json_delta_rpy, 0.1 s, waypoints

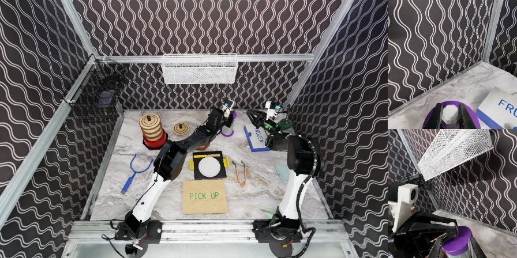R 514 -235 218, 62 76 19, 76 -53 -38, 27. L 549 -149 187, 77 -63 -14, -63 -77 0, 18. Camera -124 53 879, 62 1 -78, 0 -100 -1

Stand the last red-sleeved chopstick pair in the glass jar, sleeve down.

{"right": {"position": {"x": -0.2, "y": 0.5, "z": -0.2}, "rotation": {"roll": 0.1, "pitch": -0.5, "yaw": -0.1}, "grip": 0.31}, "left": {"position": {"x": 0.0, "y": 0.0, "z": -6.0}, "rotation": {"roll": 1.2, "pitch": 1.6, "yaw": -0.4}, "grip": 0.53}}
